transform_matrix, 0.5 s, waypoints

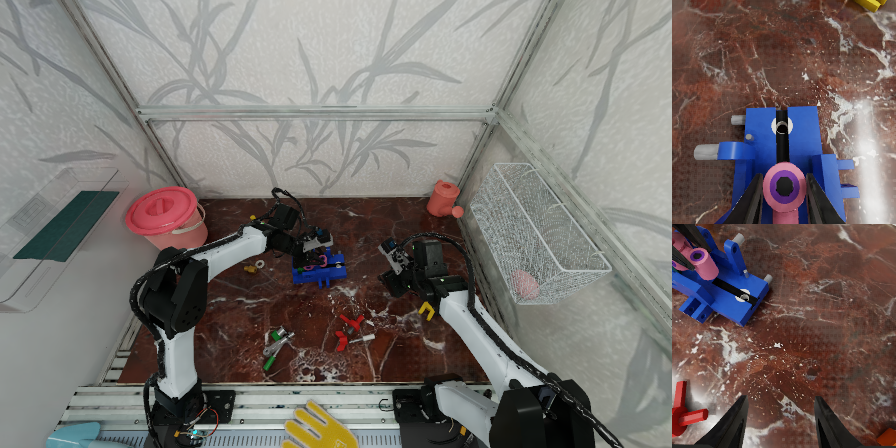R 309 -210 127, 55 39 -74, 58 -82 0, 50. L 385 -10 89, 6 -71 -70, -100 -9 0, 27. Camera -53 -57 797, 64 0 -77, 0 -100 0
right matrix: 0.603 0.579 0.549 0.309 0.430 -0.815 0.388 -0.210 0.672 0.002 -0.740 0.127; gripper: 0.050
left matrix: 0.062 -0.996 0.060 0.385 -0.698 -0.086 -0.710 -0.010 0.713 0.002 -0.701 0.089; gripper: 0.027

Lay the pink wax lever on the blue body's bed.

right matrix: 0.610 0.572 0.549 0.309 0.428 -0.821 0.378 -0.210 0.666 0.004 -0.746 0.127; gripper: 0.049
left matrix: 0.075 -0.995 0.066 0.387 -0.704 -0.100 -0.703 -0.007 0.706 0.006 -0.708 0.071; gripper: 0.017
